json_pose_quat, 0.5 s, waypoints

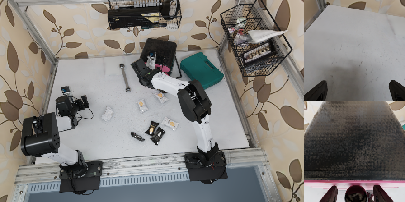R 484 -84 156, 80 -27 -54, -31 -95 2, 49. L 373 357 70, 85 6 -52, 14 -98 11, 90. Camera -193 -37 969, 50 -3 -87, -8 -100 -1
{"right": {"position": [0.484, -0.084, 0.156], "rotation": [0.082, 0.867, -0.133, 0.473], "gripper": 0.049}, "left": {"position": [0.373, 0.357, 0.070], "rotation": [0.012, 0.867, 0.088, 0.491], "gripper": 0.090}}

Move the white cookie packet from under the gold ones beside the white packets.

{"right": {"position": [0.421, -0.063, 0.149], "rotation": [0.070, 0.899, -0.081, 0.425], "gripper": 0.053}}
